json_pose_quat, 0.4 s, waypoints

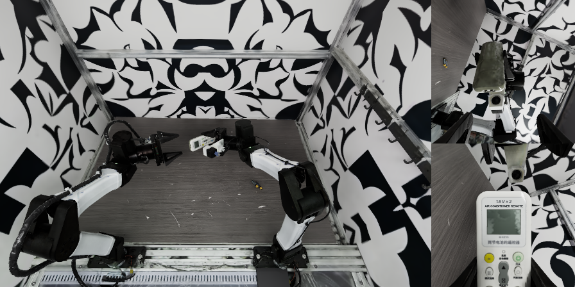R 399 -14 225, 32 92 -25, 44 9 90, 50. L 333 87 273, 35 -93 -7, 37 7 93, 76. Camera -135 -49 871, 62 -1 -78, 0 -100 1
{"right": {"position": [0.399, -0.014, 0.225], "rotation": [0.017, -0.280, -0.738, -0.614], "gripper": 0.050}, "left": {"position": [0.333, 0.087, 0.273], "rotation": [0.683, 0.680, 0.266, -0.007], "gripper": 0.076}}

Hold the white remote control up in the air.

{"right": {"position": [0.389, -0.010, 0.249], "rotation": [0.007, -0.247, -0.733, -0.634], "gripper": 0.039}, "left": {"gripper": 0.075}}
